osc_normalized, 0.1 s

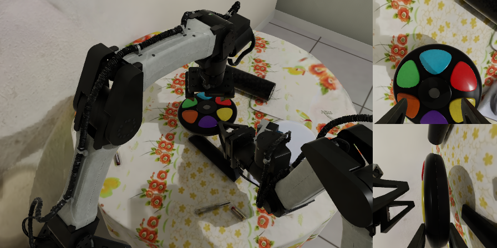R 356 25 86, 70 69 -20, -15 -14 -98, 29. L 414 80 130, 22 7 -97, 26 -96 -1, 69. Camera -120 -2 719, 59 15 -80, 26 -97 0

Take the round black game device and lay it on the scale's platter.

[-0.001, 0.004, 0.000, 0.003, -0.003, 0.006, 0.69, -0.009, 0.000, 0.053, 0.004, -0.001, -0.005, -0.48]
